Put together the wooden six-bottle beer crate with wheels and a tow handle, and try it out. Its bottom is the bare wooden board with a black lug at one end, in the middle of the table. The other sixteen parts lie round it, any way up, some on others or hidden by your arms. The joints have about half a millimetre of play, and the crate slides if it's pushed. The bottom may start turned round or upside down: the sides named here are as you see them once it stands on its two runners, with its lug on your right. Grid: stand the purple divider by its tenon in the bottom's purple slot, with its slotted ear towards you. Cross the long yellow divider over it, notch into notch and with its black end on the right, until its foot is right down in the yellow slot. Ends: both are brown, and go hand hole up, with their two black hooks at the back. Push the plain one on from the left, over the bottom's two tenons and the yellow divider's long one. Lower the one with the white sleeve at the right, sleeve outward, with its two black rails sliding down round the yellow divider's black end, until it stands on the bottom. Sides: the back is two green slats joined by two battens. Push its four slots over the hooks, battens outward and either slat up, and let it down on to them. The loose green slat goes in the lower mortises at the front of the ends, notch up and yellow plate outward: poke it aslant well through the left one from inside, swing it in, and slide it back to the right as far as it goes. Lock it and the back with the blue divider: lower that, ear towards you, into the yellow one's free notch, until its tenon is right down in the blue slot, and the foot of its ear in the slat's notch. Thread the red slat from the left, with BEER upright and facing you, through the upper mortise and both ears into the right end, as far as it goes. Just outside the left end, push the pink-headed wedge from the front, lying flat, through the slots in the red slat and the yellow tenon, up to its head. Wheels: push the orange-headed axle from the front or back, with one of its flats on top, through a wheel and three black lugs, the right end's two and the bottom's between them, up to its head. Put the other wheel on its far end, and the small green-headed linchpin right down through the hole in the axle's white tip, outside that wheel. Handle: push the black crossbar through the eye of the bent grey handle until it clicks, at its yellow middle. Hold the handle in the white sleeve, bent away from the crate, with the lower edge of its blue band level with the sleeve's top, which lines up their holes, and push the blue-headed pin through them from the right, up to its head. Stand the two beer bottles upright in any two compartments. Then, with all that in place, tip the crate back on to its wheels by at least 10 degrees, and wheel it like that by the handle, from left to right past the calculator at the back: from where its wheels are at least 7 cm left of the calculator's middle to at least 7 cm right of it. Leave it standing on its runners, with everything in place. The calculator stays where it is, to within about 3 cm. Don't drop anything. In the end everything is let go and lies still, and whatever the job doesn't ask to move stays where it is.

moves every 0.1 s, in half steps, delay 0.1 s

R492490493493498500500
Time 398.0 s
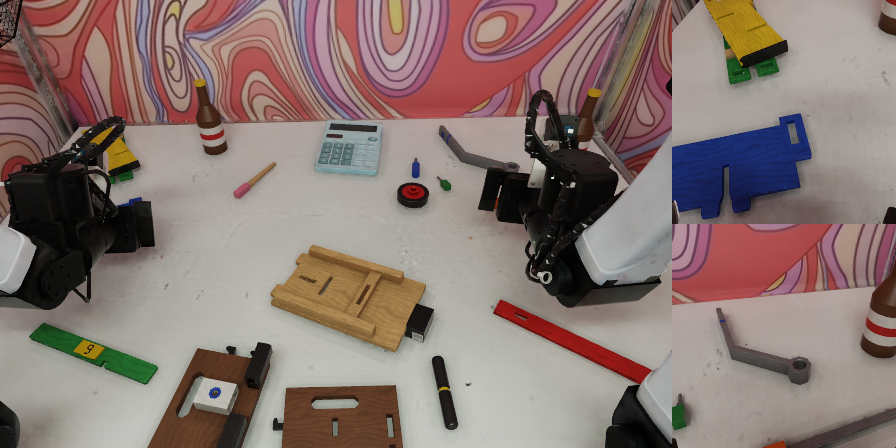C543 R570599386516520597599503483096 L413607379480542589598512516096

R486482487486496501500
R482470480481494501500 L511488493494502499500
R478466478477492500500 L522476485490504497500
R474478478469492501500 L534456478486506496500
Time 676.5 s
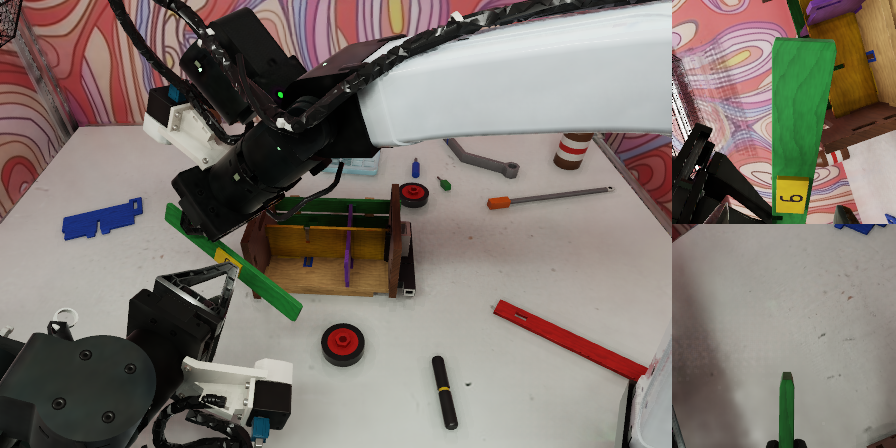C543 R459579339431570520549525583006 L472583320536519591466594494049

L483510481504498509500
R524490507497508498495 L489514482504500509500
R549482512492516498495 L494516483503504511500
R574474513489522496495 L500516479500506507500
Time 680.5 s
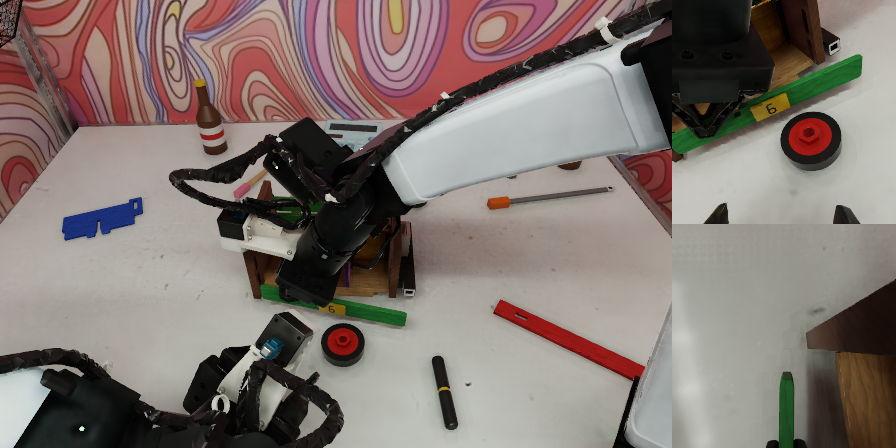C543 R482612340454588512523499597006 L488602312542541581581523446049

R497502517498494503495 L495506529494480478500
R494500518498494503495 L492508525496482484500
R494502515496494502495 L490508529496482486500
R496506511497494501495 L489510523496486491500
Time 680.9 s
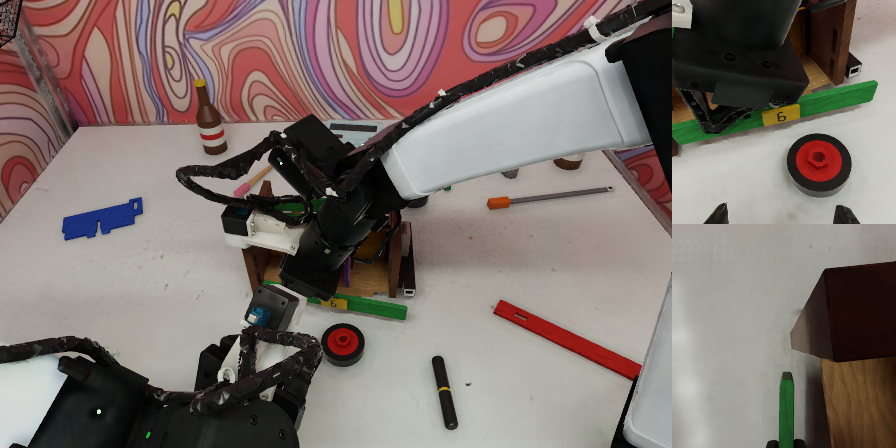C543 R483612343454588512523499597006 L488601316539539583589508454049

R497506510496494500495 L490508522498488492500
R499506509496494500495 L490508522500488493500
R499506513496494500495 L489508523500488493500
R501506510496494500495 L488512521500488496500
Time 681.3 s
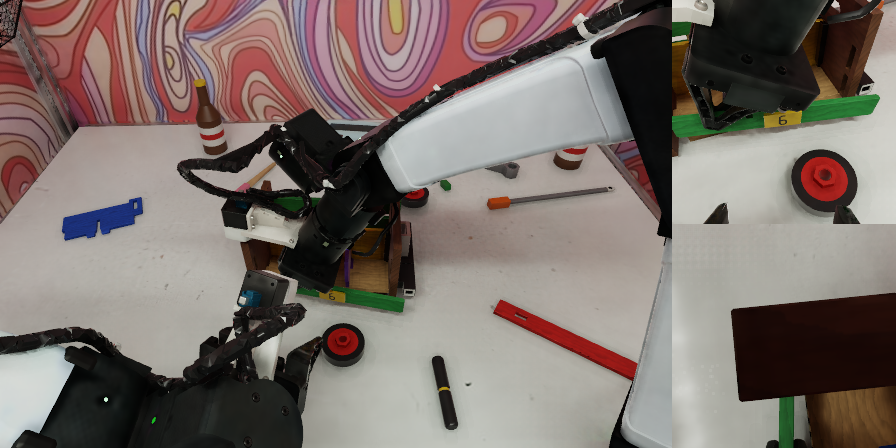C543 R482612346454588512522498597006 L488601319537538585591500460049

R501508503496494500495 L487514514500492500500
R499508497494496499495 L488516509501494505500
R499508495493496500495 L487514506502496508500
R499508495493496500495 L487514506502498508500
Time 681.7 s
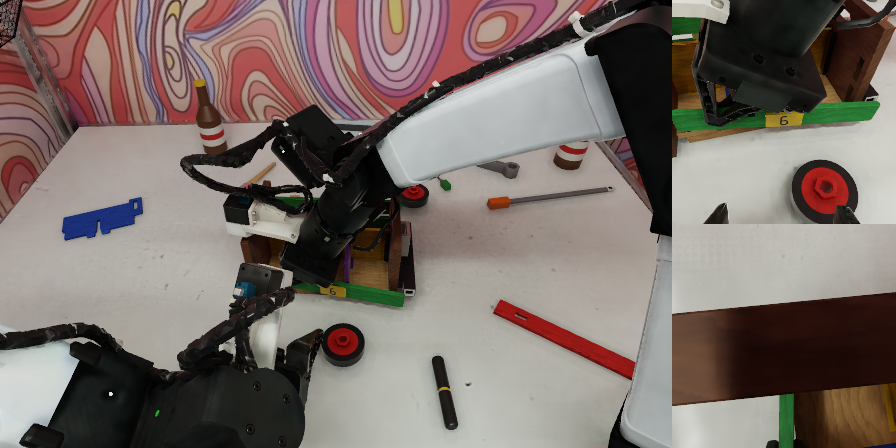C543 R483612347454588513522498597006 L488600321537537585593495463049

R500508493495496501495 L487514506504498509500
R500506496 L487514506504498509500
R499504497 L488512505502498508500
L489508503503498506500
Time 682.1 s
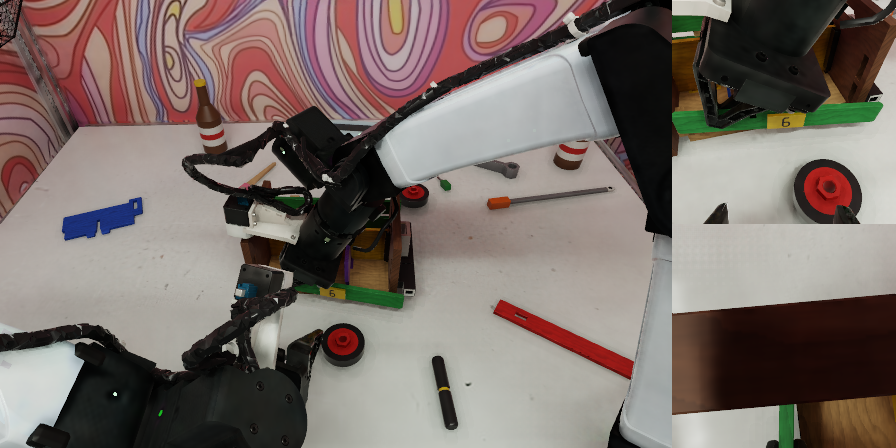C543 R482613347453588510521500598006 L487601321536538586593496463049

L492504502503498506500
L492502502
L495502501
L495500501
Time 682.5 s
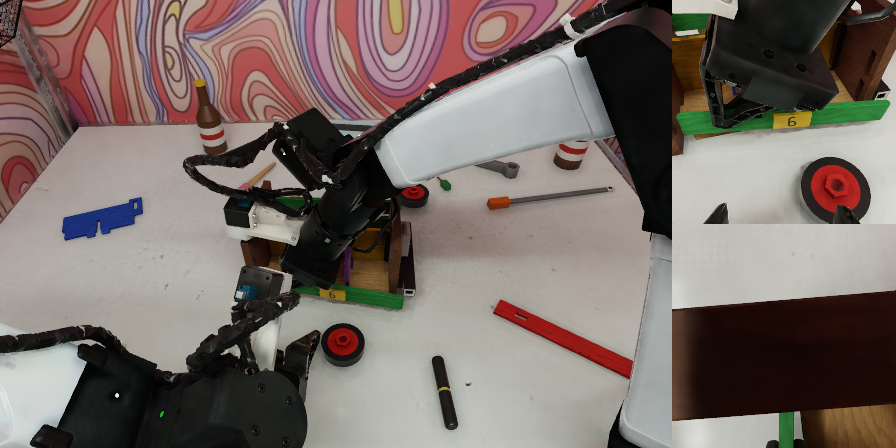C543 R482613346453588509520501598006 L487602321534538586593498464049

hold
hold
hold
hold
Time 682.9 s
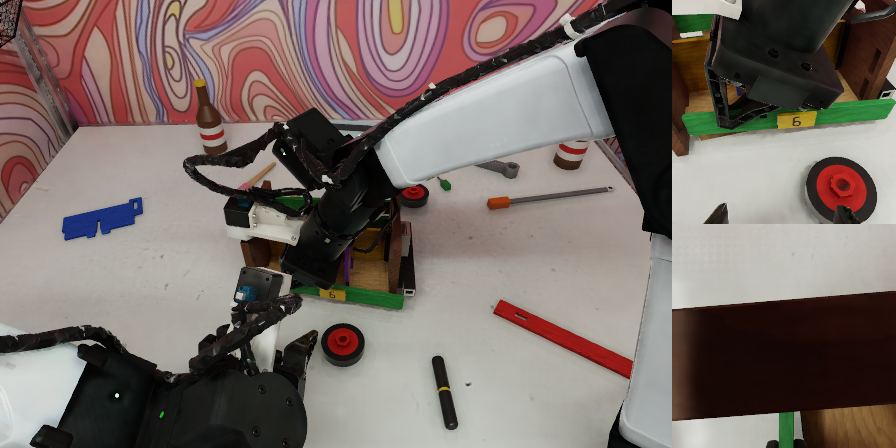C543 R482613346453588509520501598006 L486602321533538586593499464049

hold
R497498498499500497495
R490496497
R488496497
R490498497
R495500497
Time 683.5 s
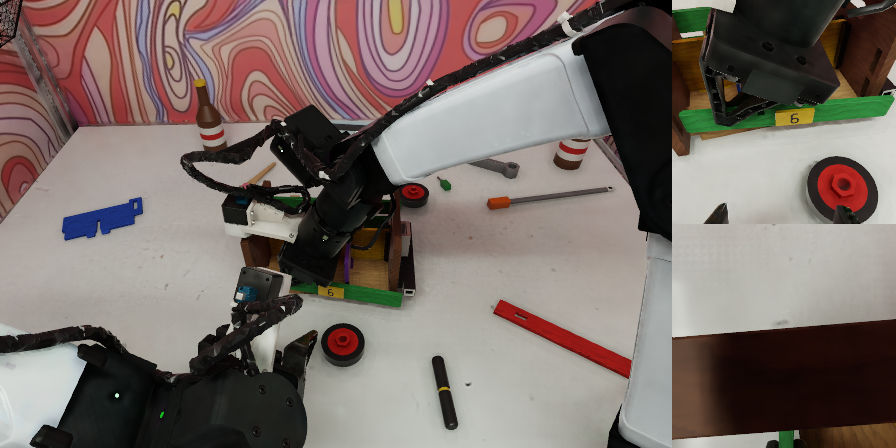C543 R482613347453588509520501598006 L486602321533538586593500464049

R496500495
R496500495
R496500495
R495500497
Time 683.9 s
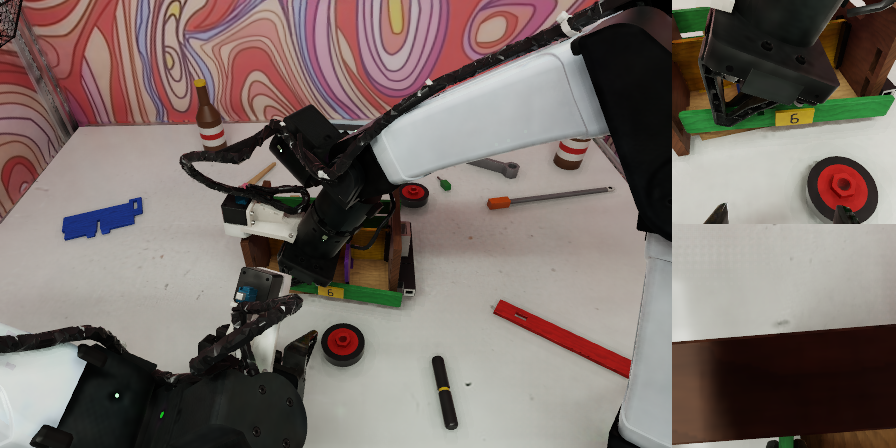C543 R482613347453588509520501598006 L486602321533538586593500464049

hold
hold
hold
hold
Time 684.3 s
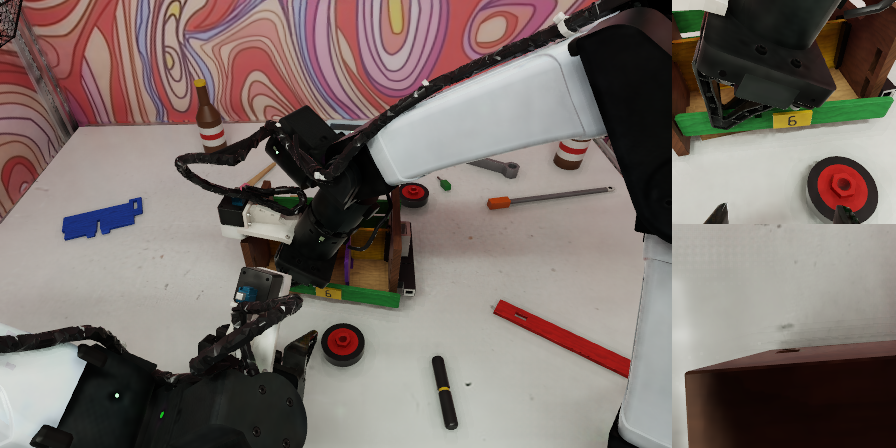C543 R481613346454588509520501598006 L486602321533538586593500464049

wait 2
R497500501
R493500500
R490500501500498500495
R490500501
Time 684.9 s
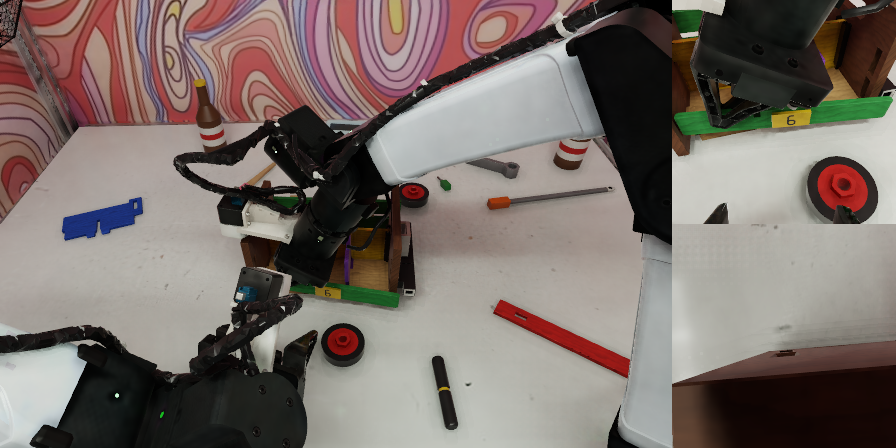C543 R481613347454588509521500598006 L486602322533538586593500464049

R490500501
R490500501499498502495
R487500502
R485500503
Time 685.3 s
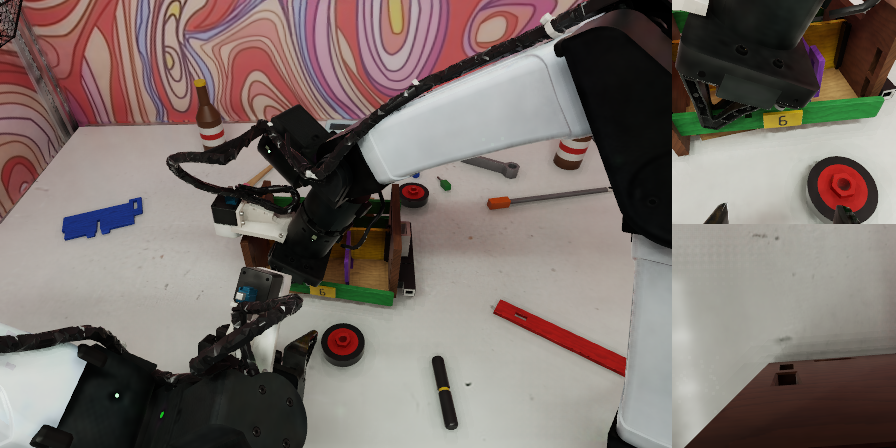C543 R479613347454588509520500598006 L486602322533538586593500464049

R481498501
R480498502
R488498500
R494500499
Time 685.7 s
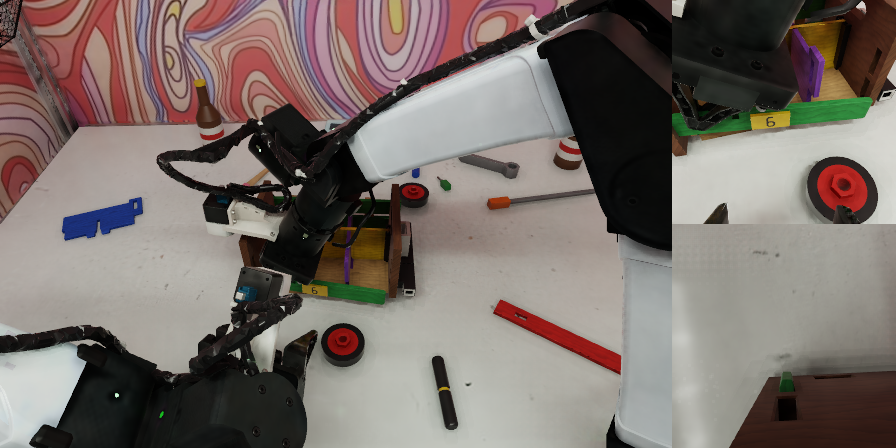C543 R476613348453588509519501598006 L486602322533538586593500464049

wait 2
R503500502500496500495
R506500506500492500495
R508500507500488500495
R507500504500486500495
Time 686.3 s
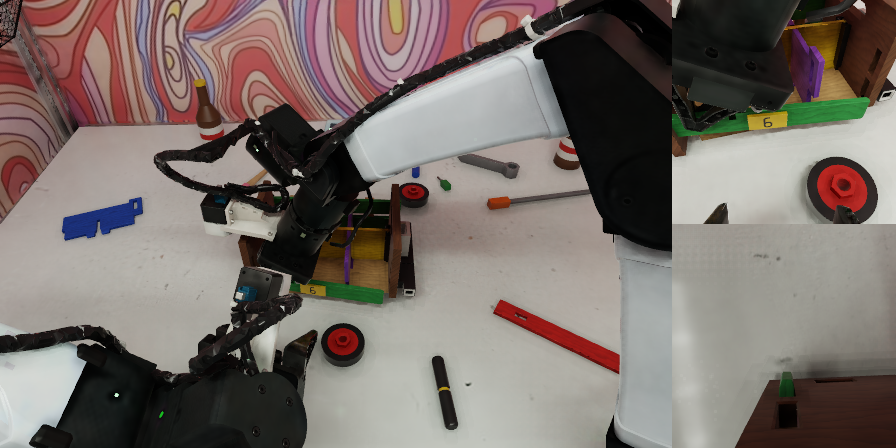C543 R476613348454588508519500598006 L486602322533538586593500464049

R508500502498484499495
R508500502498484499495
R506500501498484499495
R506500501497486498495
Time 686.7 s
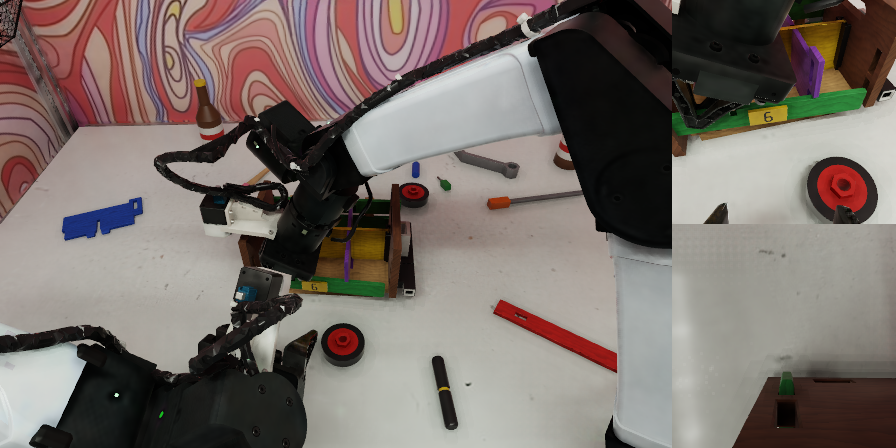C543 R476613348454589506513500599006 L486602322533538586593500464049

R506500501498490499495
R506500501497492501495
R507500500497494501495
R507500500
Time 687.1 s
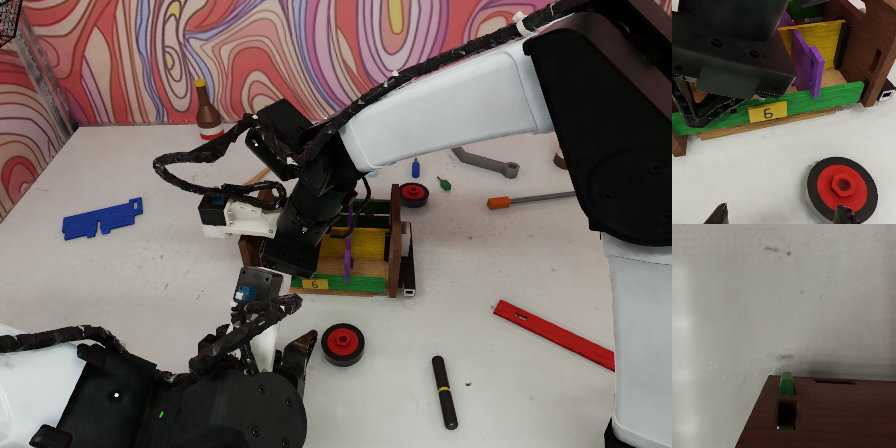C543 R476613348455589504510500600006 L486602322533538586593500464049

hold
hold
hold
hold
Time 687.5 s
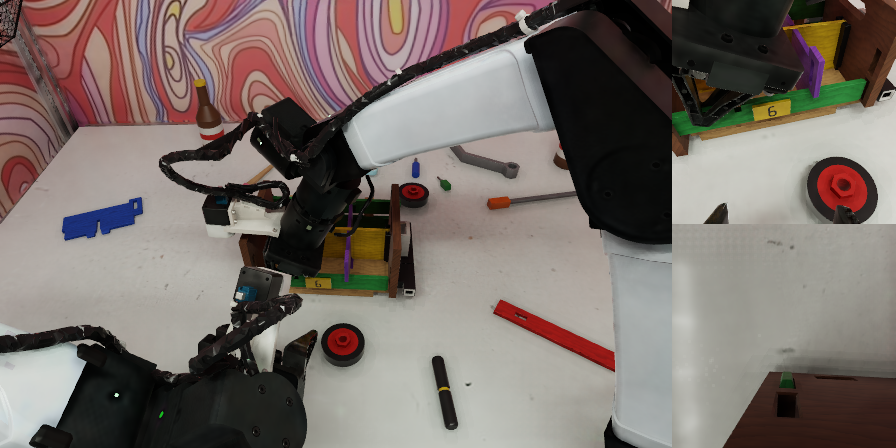C543 R477613348455589503508501600006 L486602322533538586593500464049

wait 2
R503500499
R507500500
R510500499
R513500498
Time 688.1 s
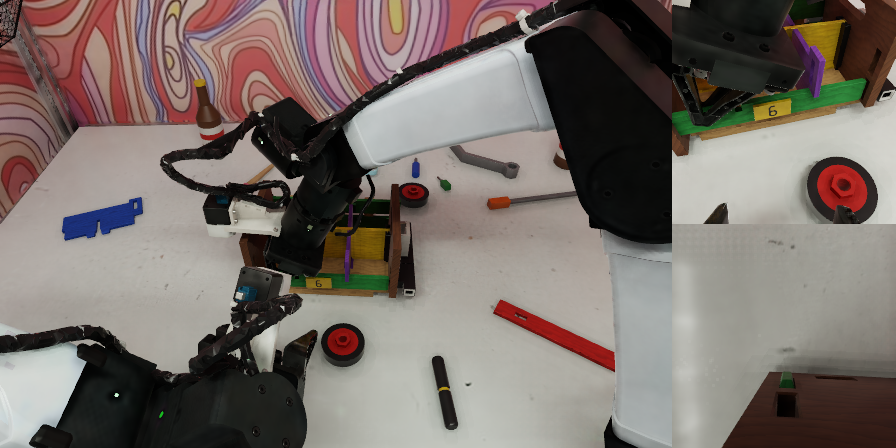C543 R477613348455589502508502600006 L486602322533538586593500464049

R517502498
R521502496
R520502498
R518502497
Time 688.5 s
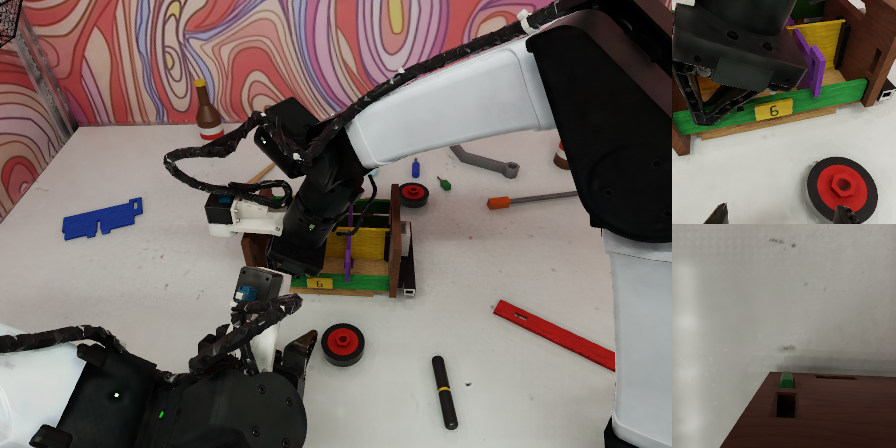C543 R478613348454589501508502600005 L486602322533538586593500464049

R515500497
R515500497
R515500497
R515500497
R515502497
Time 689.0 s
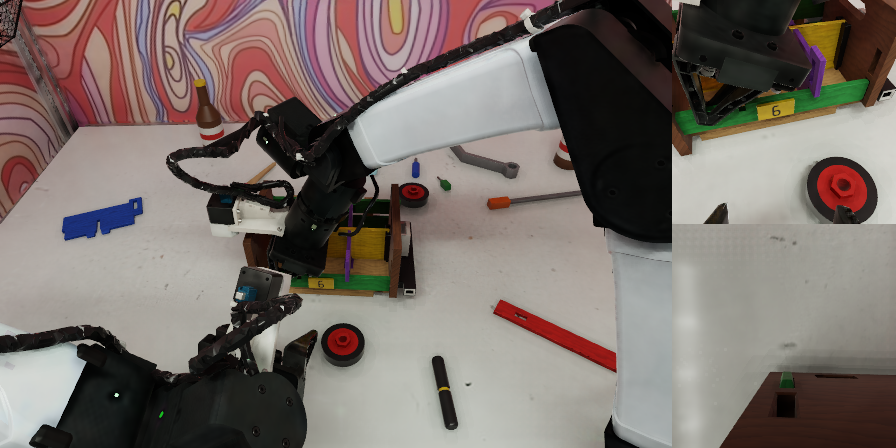C543 R478613348454589501507502600006 L486602322533538586593499464049

R513502498
R511502502
R508502502499506497495
R508502502499506497495
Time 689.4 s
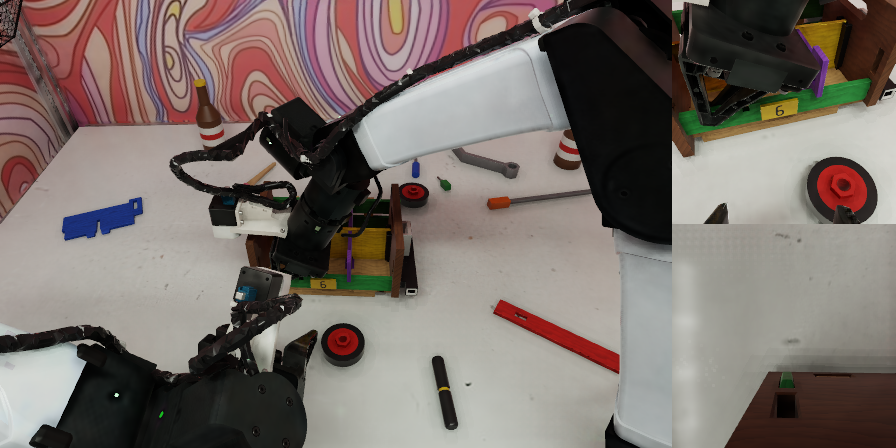C543 R479612347454589502506501600006 L486602322533538586593499464049

R508502502499506497495
R506504501
R503504502
R503502502
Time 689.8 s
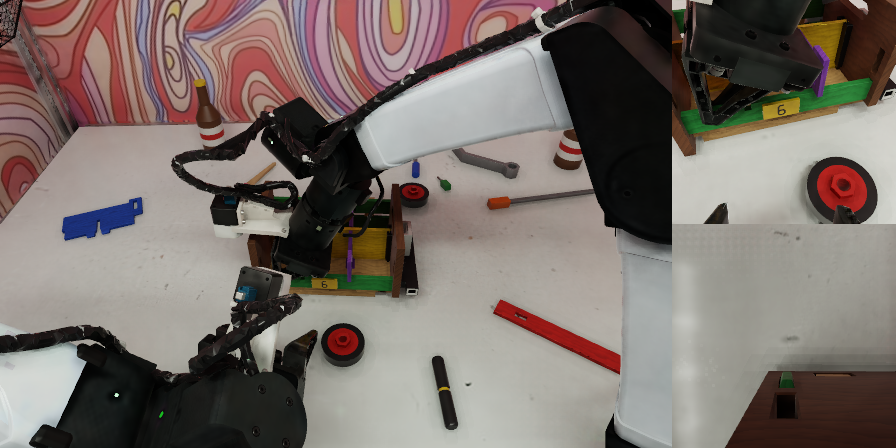C543 R479612348454589502507501600006 L486602322533538586593499464049

hold
hold
hold
hold
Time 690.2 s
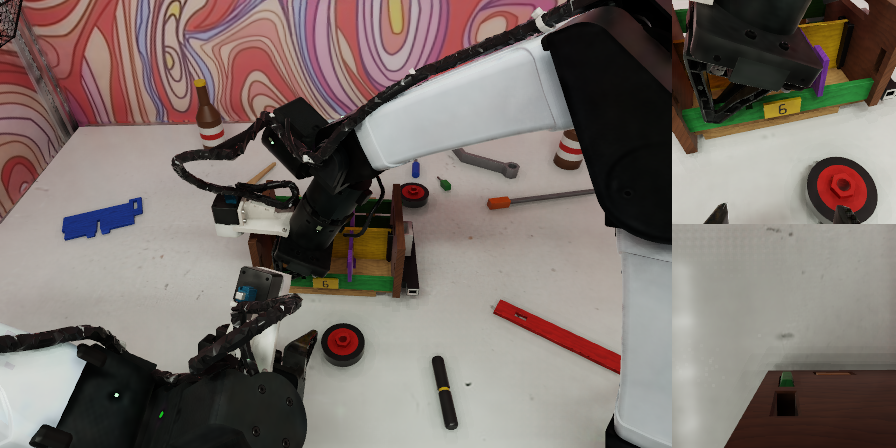C543 R480612348454589503508501600006 L486602322533538586593499464049

hold
R500500500
R502500501501500498495
hold
R504500500499500502495
R504500500
R504500500500500500495
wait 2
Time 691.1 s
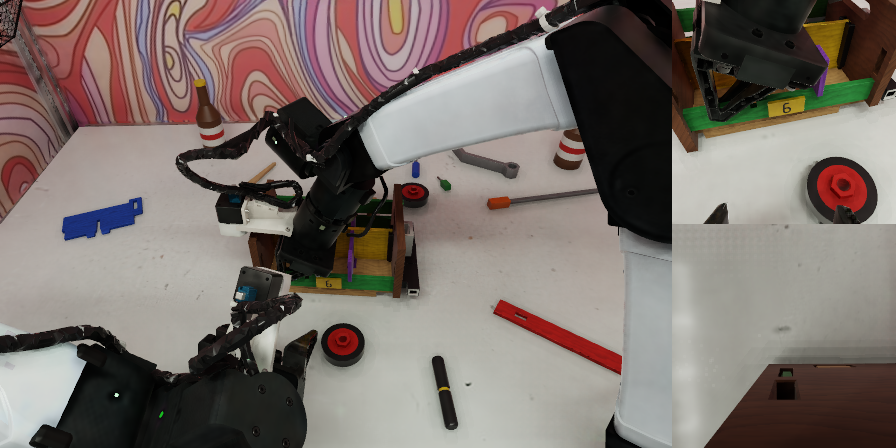C543 R481613348455589503510501600006 L486602322533538586593499464049

hold
hold
R498500499502498501514 L510482499499500490538
R498500499500498500513 L519464499498500483538
R498500499500498500510 L530438497498500468520
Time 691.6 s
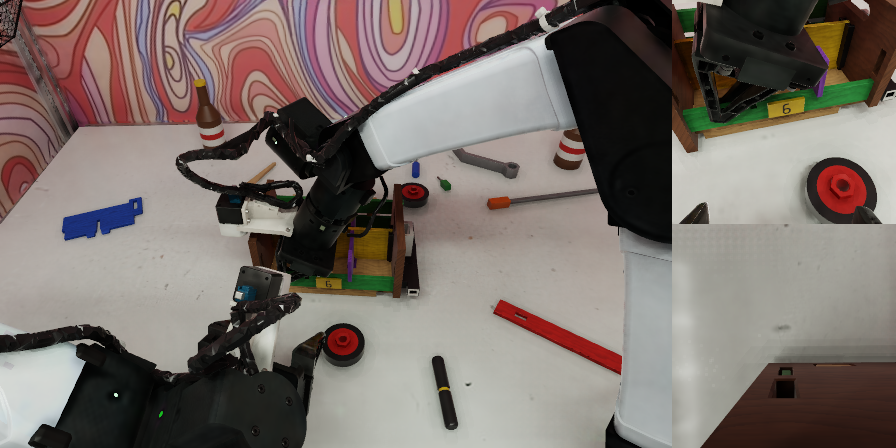C543 R481613348456590503510501599012 L486601322534537586593498464076

R490492501 L541418494496502459500
R487492502502496504500 L536428493496502463500
R487492502502496504500 L533426496494502462500
R487492502502498504500 L533424496494502462500
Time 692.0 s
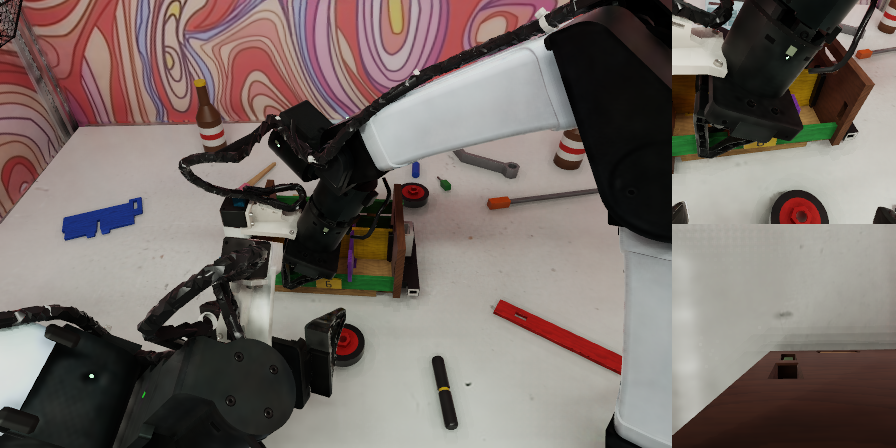C543 R483614348457590503510502599017 L490591321539531586592482465086

R487492502 L530430497495502465500
R489492503 L528418496494502462500
R491492504 L524414495494502459500
R494494503 L521420496494502462500
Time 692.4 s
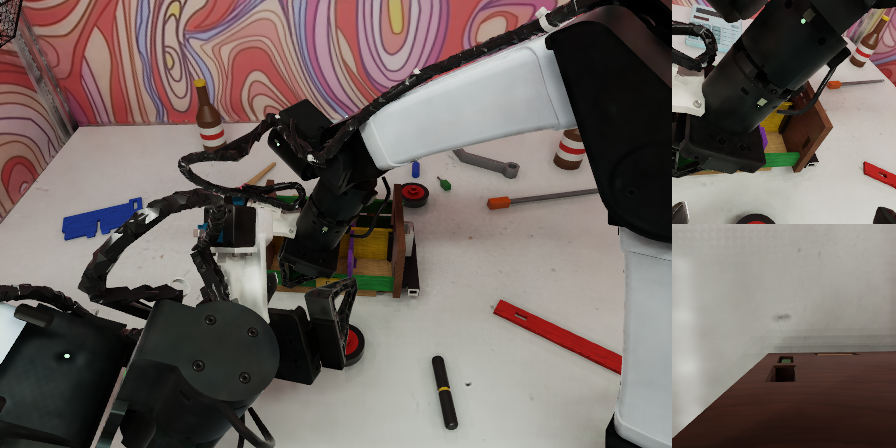C543 R482613348456590503510502599017 L493580321544525586587466465086

R495496501 L516416496495504460500
L515414495495504460500
L513418494495504465500
L510408499495504460500
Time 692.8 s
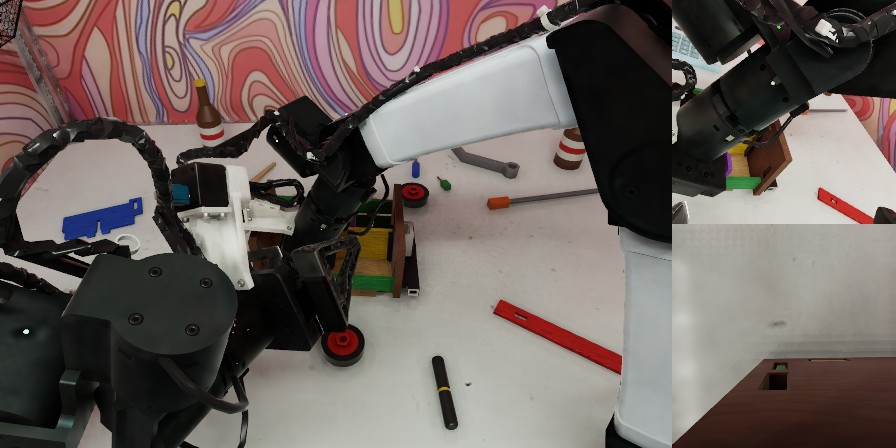C543 R481613349456590504510501599017 L494569321548518586579450466086

L504406500495502460500
L502412501494502462500
L499408509494500462500
L494408518495496465500
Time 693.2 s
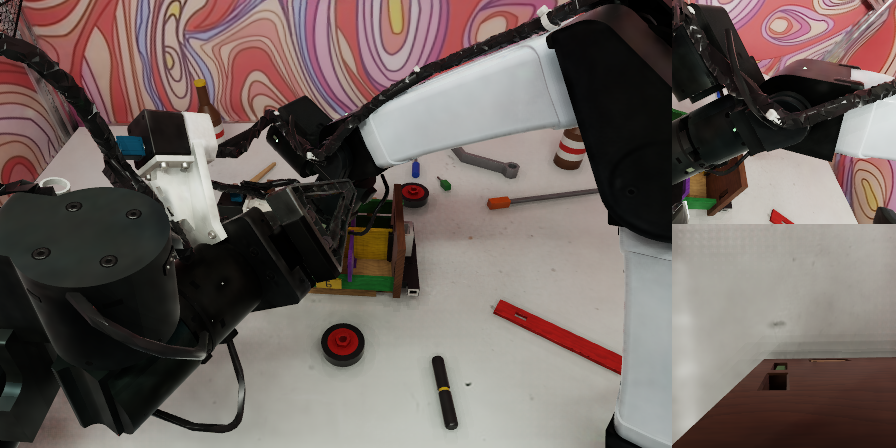C543 R481613349456590504510501599017 L494555321551510585569435467086

L491406527495494465500
L492432521496496475500
L490434522495496476500
L485434521497494477500
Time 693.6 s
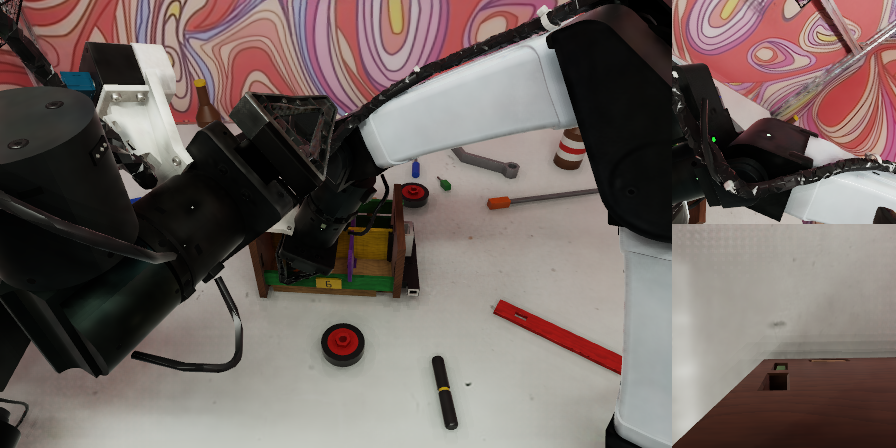C543 R481613349456589504510501599017 L491543325548504588558424471086

L481418528496492472500
L485432521497496477500
L478434522497496477500
L475434523499496478500
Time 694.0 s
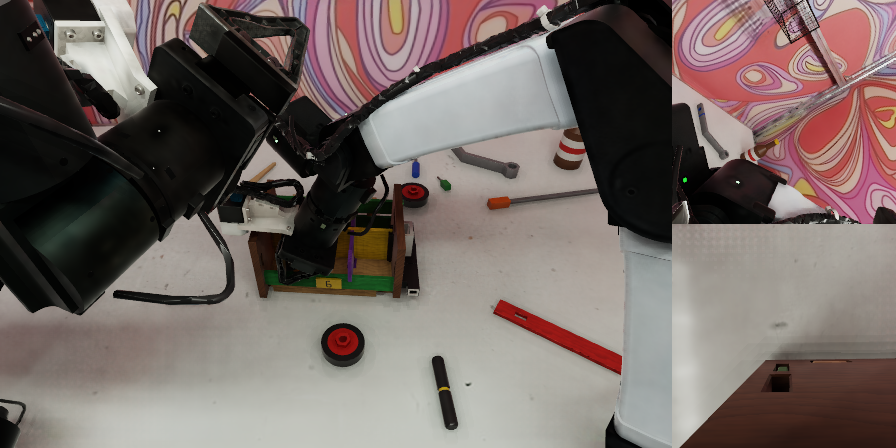C543 R481612349455589504510501599017 L488532329543499590549416475086

L472422525498494476500
L478434517498496480500
L475436515499498478500
L469440517500496479500
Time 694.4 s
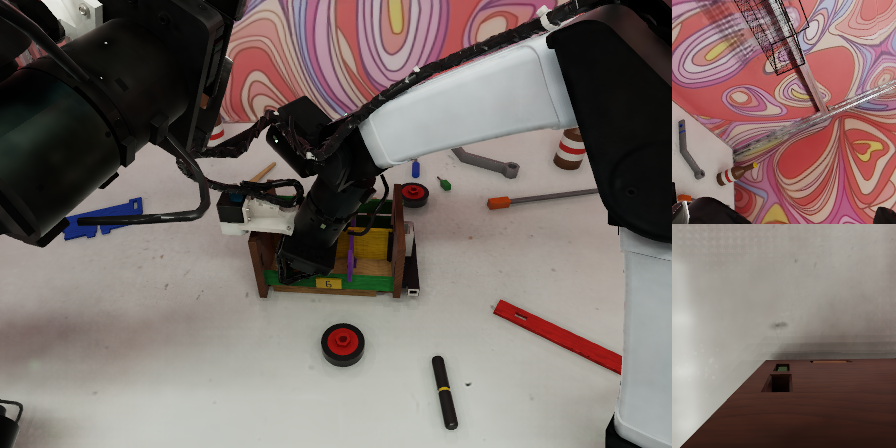C543 R481612349455589504510501599017 L482521333538494592539411478086

L463430520500494477500
L471438513500498479500
L468436511500498479500
L463440511502498480500
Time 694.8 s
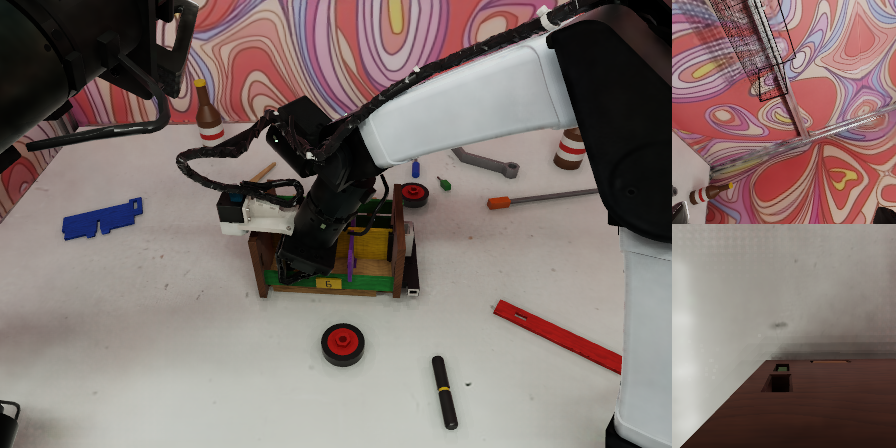C543 R481612349455589504510501599017 L476512335532490594529406480086

L457430514501496478500
L467442509501498482500
L480452530498496487500
L493466556492492493500
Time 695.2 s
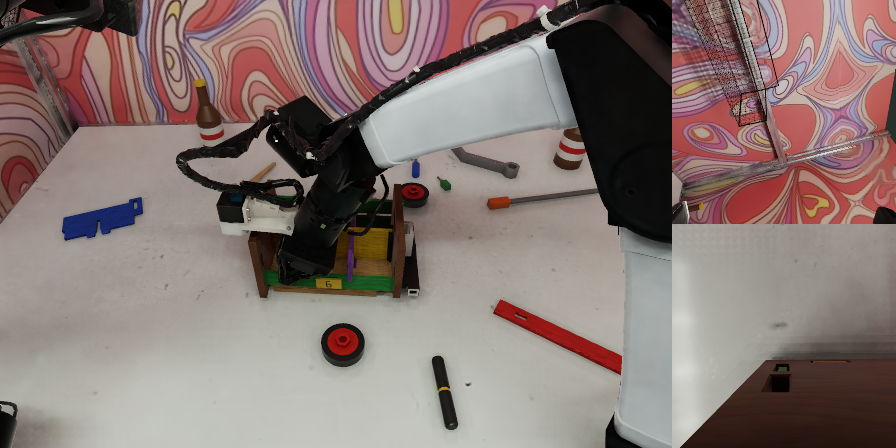C543 R481612349455589504510501599017 L468502338525486596518404481086

L505482551493494500500
L531514550488500509500
L553550552482504519500
L555556564481502521500
